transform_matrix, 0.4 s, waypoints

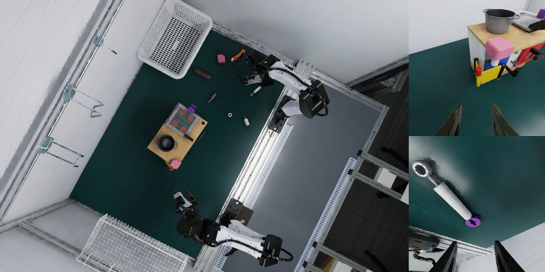R 167 -413 62, -19 -17 -97, 62 -78 2, 50. L 291 263 184, 77 -48 -43, -54 -84 -1, 40. Camera 286 43 1378, 2 -4 -100, -89 -46 0
right matrix: 0.756 0.625 -0.194 0.167 0.600 -0.781 -0.175 -0.413 -0.261 0.016 -0.965 0.062; gripper: 0.050
left matrix: 0.355 -0.536 0.766 0.291 -0.235 -0.844 -0.482 0.263 0.905 -0.008 -0.426 0.184; gripper: 0.040

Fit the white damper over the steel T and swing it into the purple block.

right matrix: 0.758 0.621 -0.198 0.155 0.600 -0.783 -0.161 -0.418 -0.256 0.003 -0.967 0.014
left matrix: 0.356 -0.537 0.765 0.291 -0.234 -0.843 -0.483 0.263 0.905 -0.007 -0.426 0.184
